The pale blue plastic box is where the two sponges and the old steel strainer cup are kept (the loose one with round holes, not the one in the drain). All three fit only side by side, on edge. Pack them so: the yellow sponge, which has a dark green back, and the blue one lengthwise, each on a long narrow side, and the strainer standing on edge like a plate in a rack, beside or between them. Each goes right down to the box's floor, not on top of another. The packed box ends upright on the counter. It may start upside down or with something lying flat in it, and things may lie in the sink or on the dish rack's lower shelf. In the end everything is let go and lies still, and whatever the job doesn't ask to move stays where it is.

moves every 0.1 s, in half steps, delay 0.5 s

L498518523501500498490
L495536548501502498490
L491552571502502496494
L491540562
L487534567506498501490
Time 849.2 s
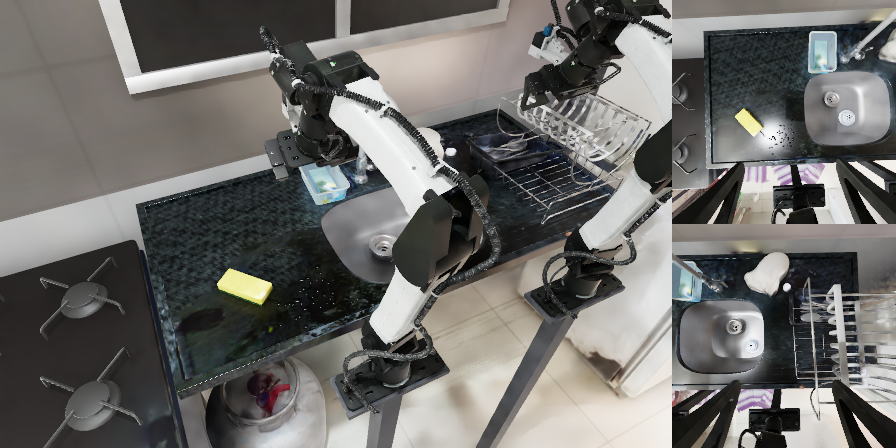C543 R611622476480588543591500542094 L486623416481588543592500540094

L486532568510498502490
L487544580508498502494
L486538564506498501500
L484536568506498501489
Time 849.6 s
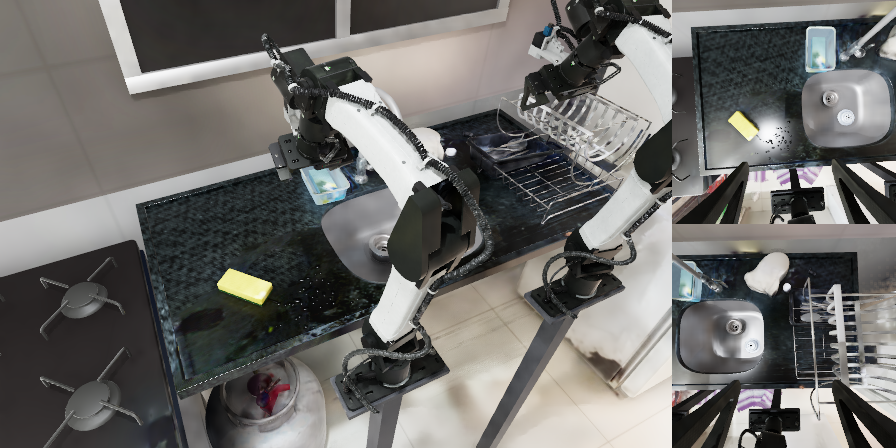C543 R611622476480588543591500542094 L487629422485590542593498538085

L485534570508498502489
L488544583508498502494
L492538565506498501500
L489538566506498501490
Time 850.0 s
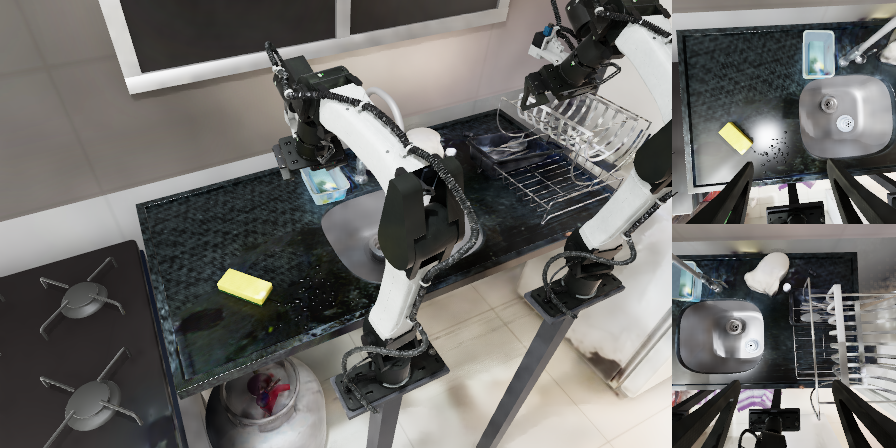C543 R611622476480588543591500542094 L486636431486589543593497537075

L488538569508498502490
L487548580507498499494
L490538564
L491536566506498501489
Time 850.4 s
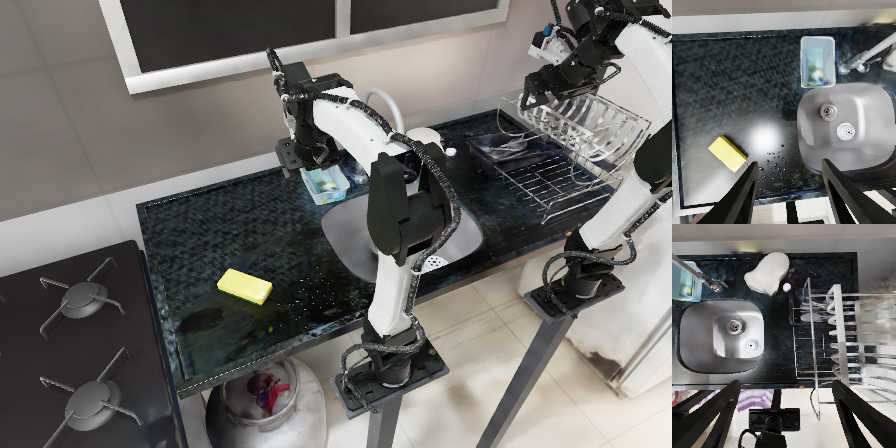C543 R611622476480588543591500542094 L484642441488589544593495536065

L490532573508500502489
L491538586511500501494
L490526573510500502500
L489516576513500501490
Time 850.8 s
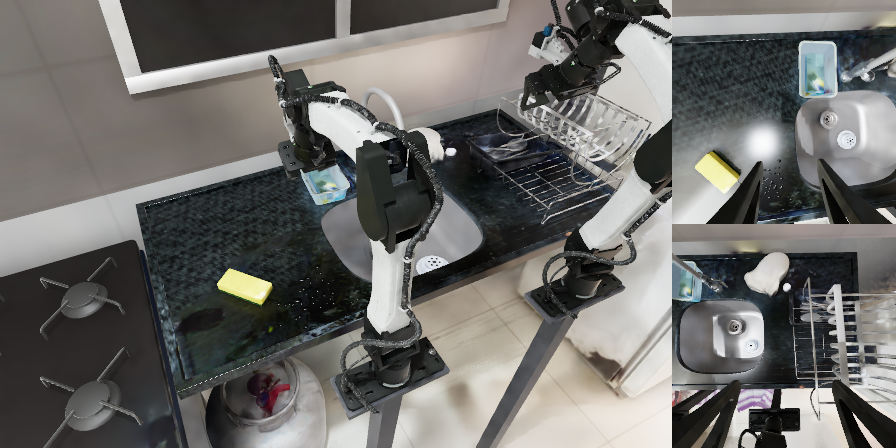C543 R611622476480588543591500542094 L483650449489589544593494536056

L487510584514500502490
L486520597514500502494
L491520575511500501500
L494524574511500501489
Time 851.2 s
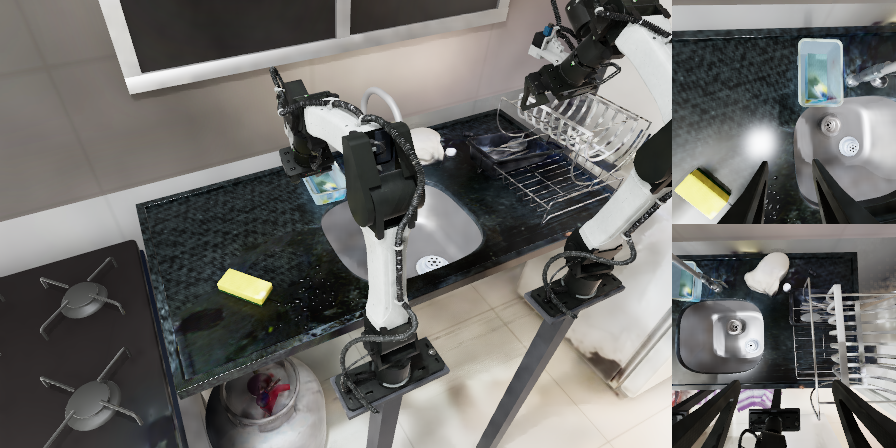C543 R611622476480588543591500542094 L482660457491590543593492536045

L491522580511500501489
L490524592513502500494
L495522577512502499500
L498522561510502498500
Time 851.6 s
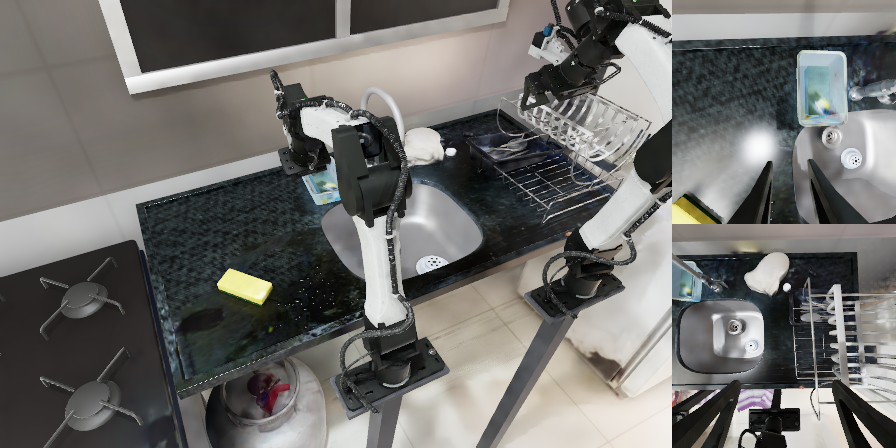C543 R611622476480588543591500542094 L480665467491589544593492535036

L501516554510500498500
L501514554512500499500
L503514550511502501500
L504512544509502500500
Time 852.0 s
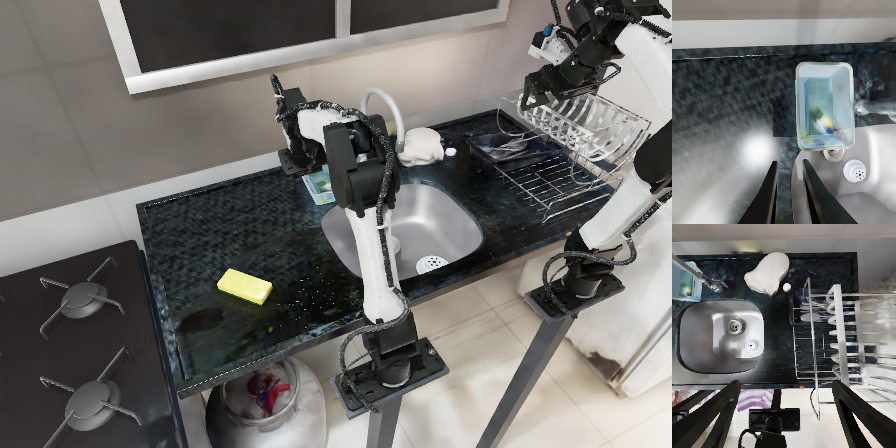C543 R611622476480588543591500542094 L479672476492589545593491535025

L502506543509502500500
L501502540509502500500
L504502539509502500500
L505504537509500500500
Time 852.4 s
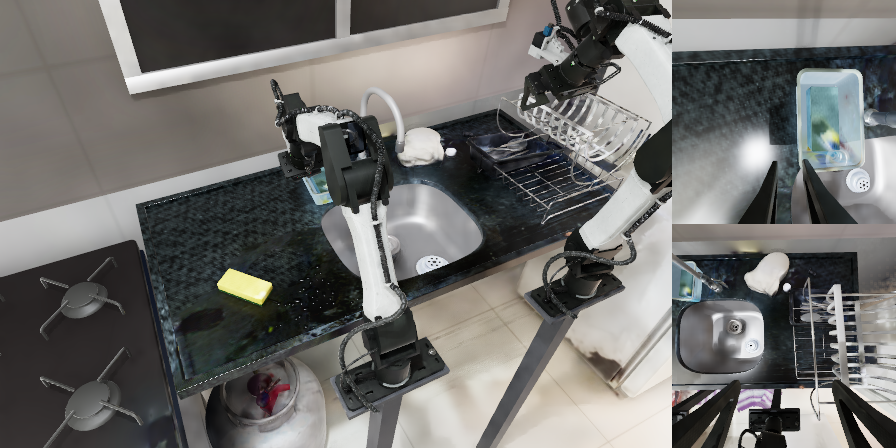C543 R611622476480588543591500542094 L478677481492589546593490535025

L505508537507500499500
L504502533507500499500
L504498529507502499500
L504494524509502500500
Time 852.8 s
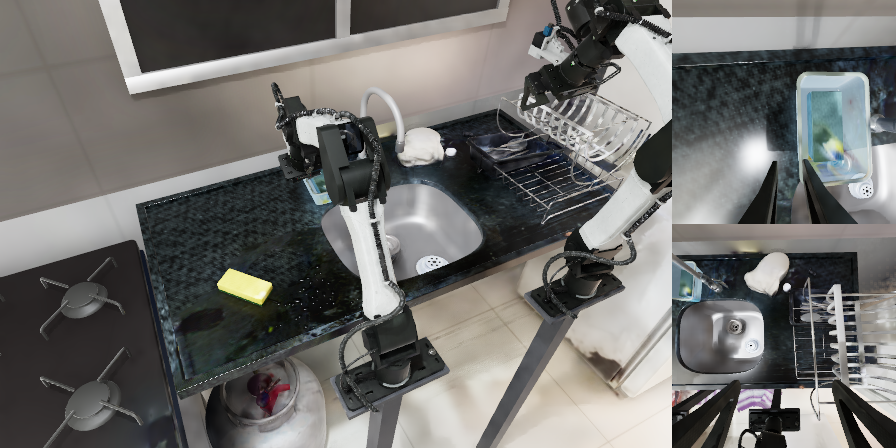C543 R611622476480588543591500542094 L478680484492588546593490535025

L504492524509502500500
L504492524507502499500
L506494520507502499500
L507494519505502498500
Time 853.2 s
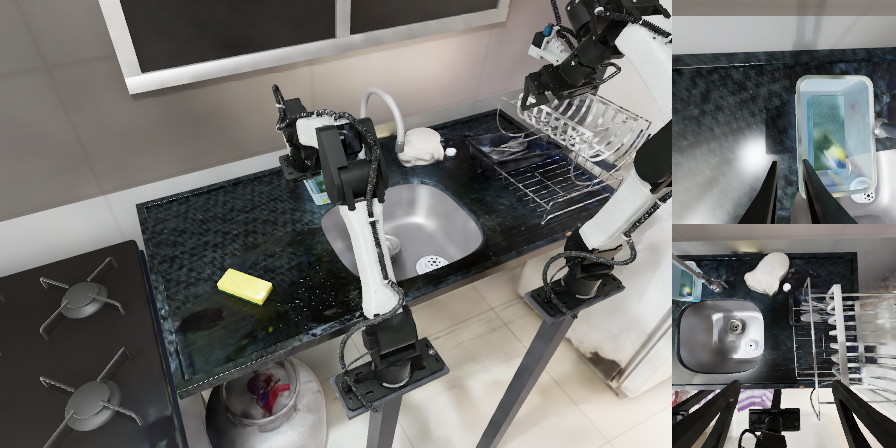C543 R611622476480588543591500542094 L478682485492588546593490535025

L507498512
L505500509
L502500505
hold
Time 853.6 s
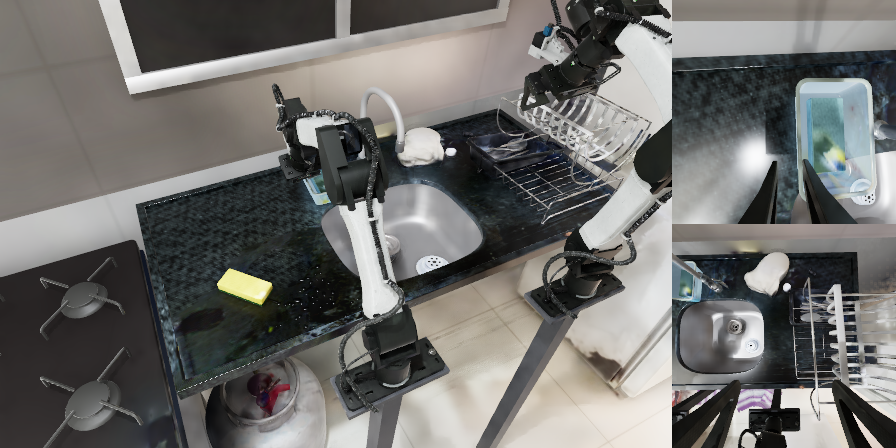C543 R611622476480588543591500542094 L477681486492588547593490535025

hold
hold
hold
hold
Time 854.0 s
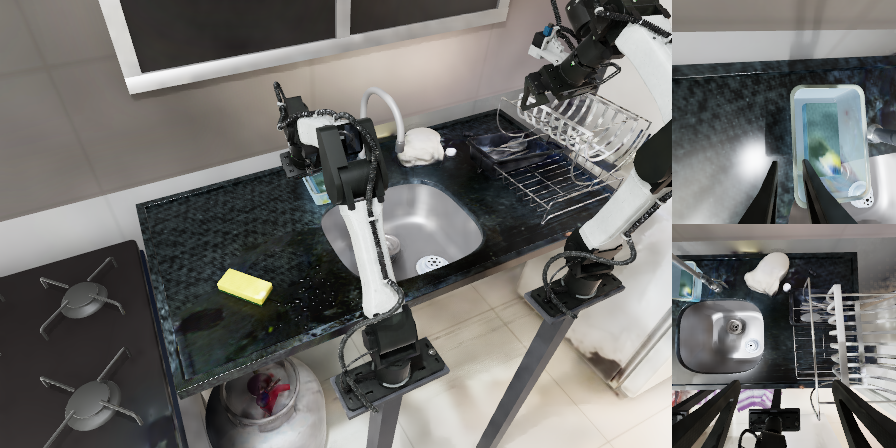C543 R611622476480588543591500542094 L478681488493587549593489534025

L501516503
L503530508
L504540511
L507536510
L505530509
L501524507
L499524506
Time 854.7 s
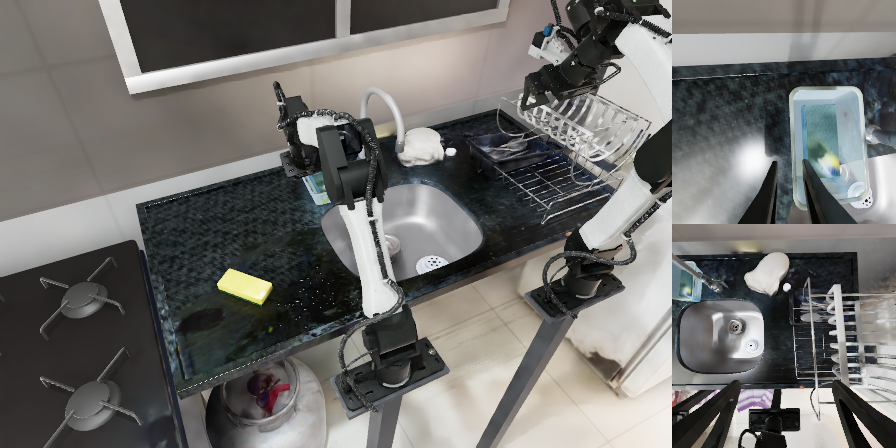C543 R611622476480588543591500542094 L478681489493587549593488534025

L497522505
L498520508
L498518510
L498512510
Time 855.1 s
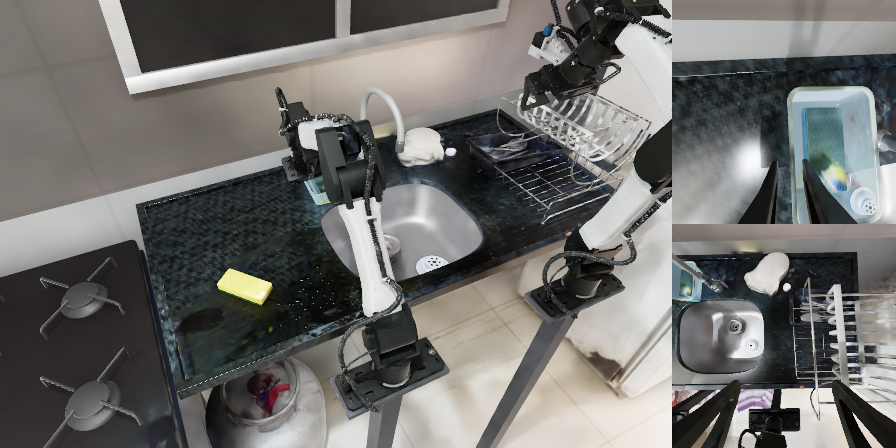C543 R611622476480588543591500542094 L479686491494587549593488533025

L498506508
L498500504
L498498504
hold
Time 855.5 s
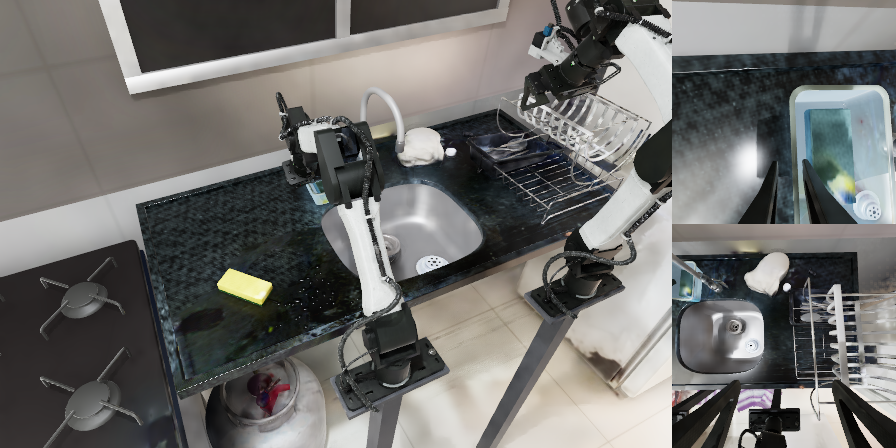C543 R611622476480588543591500542094 L479690492494587549593488534025

hold
hold
hold
hold
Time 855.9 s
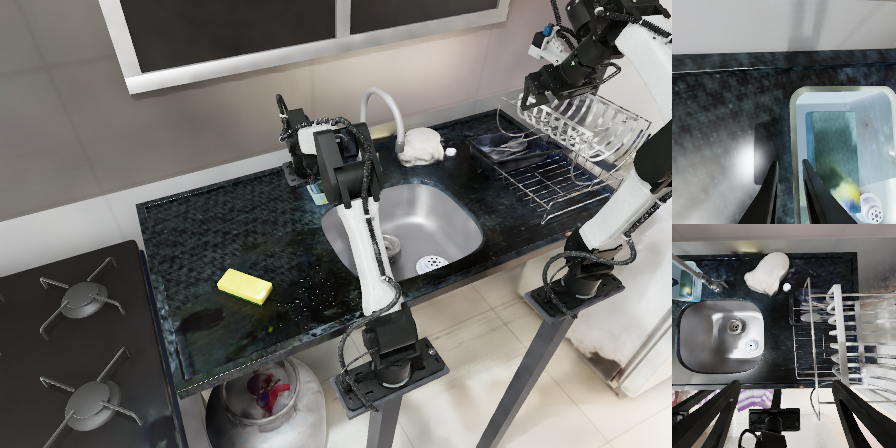C543 R611622476480588543591500542094 L479691492494587549593488534025

hold
hold
L496500498499498502475
L498500499499498502475
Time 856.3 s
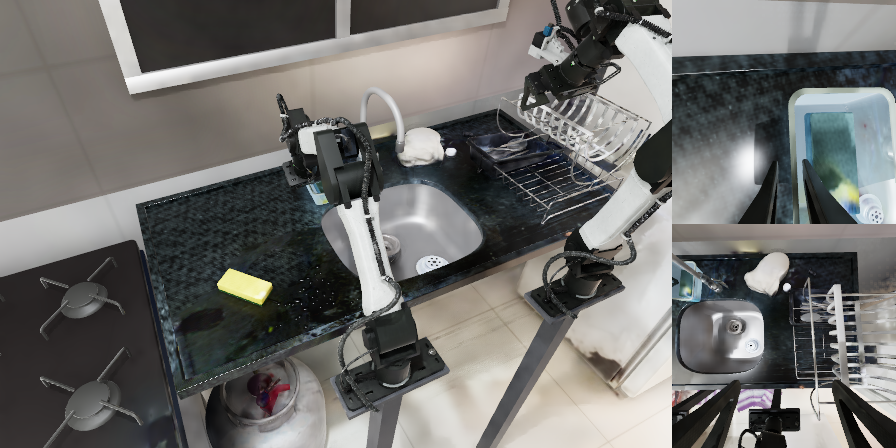C543 R611622476480588543591500542094 L479691493494587549593488533025

L498500499499498502492
hold
L500462496501498503500
L499424493
L499420464501494503499
L497422435503488504499
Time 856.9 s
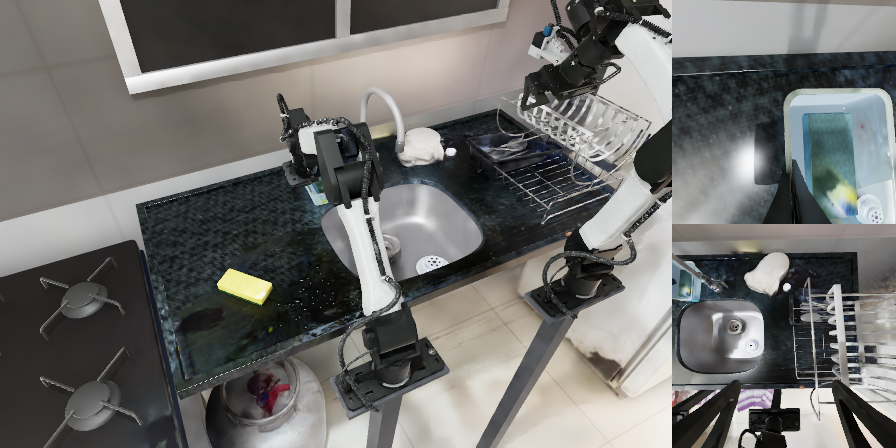C543 R611622476480588543591500542094 L479691493494587549593488534002

L500436416501486503499
L492450408503484504499
L487460414507484503499
L482470406507482503499
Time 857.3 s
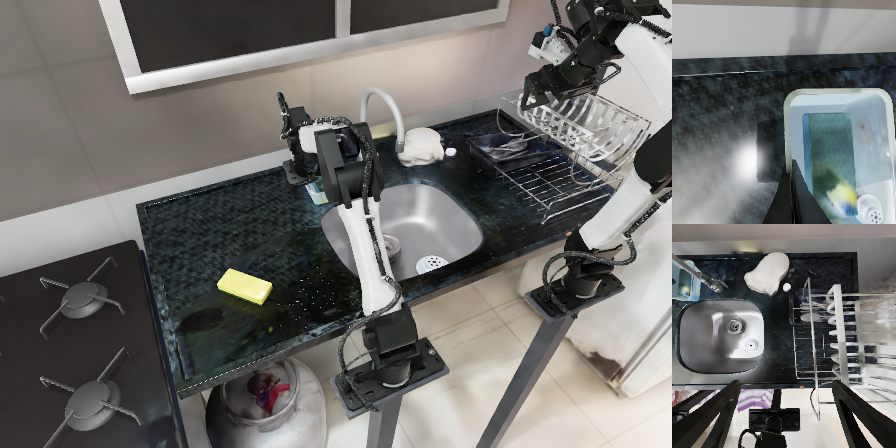C543 R611622476480588543591500542094 L479689493493587549593489534002

L476468429507484503499
L473462435511484505499
L477464432513484506499
L482470410509482504499
